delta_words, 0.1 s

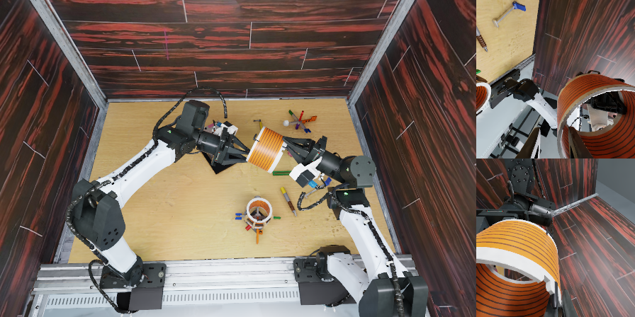R 131 566 380, -89 -19 42, 31 -92 25, 5. L 33 651 388, 94 27 -19, 32 -91 27, 29. Camera 936, 1 86 50, 100 -1 0

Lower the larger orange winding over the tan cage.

R right 1 up 2 tipaway 0 close 5 L left 1 up 6 near 2 tipaway 1 open 1
